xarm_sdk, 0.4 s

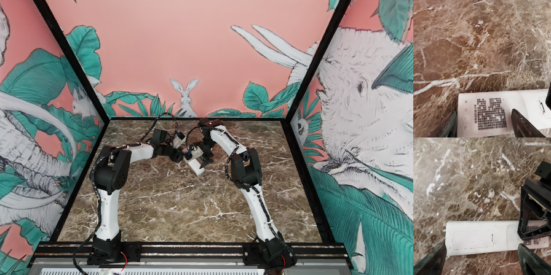R 402 -3 58, -18 46 -87, 78 61 16, 85. L 472 70 27, 34 -68 -65, -80 -57 17, 64. Camera -119 -57 880, 63 0 -77, 1 -100 0
right.set_servo_cartesian([401.7, -3.1, 57.9, 169.8, -27.8, 132.9])
right.set_gripper_position(802)
left.set_servo_cartesian([472.0, 69.9, 26.8, 165.2, -47.7, -43.5])
left.set_gripper_position(603)

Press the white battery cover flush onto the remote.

right.set_servo_cartesian([394.6, -3.8, 55.0, 171.6, -28.9, 132.0])
right.set_gripper_position(807)
left.set_servo_cartesian([473.8, 70.8, 27.6, 165.9, -47.8, -43.3])
left.set_gripper_position(595)
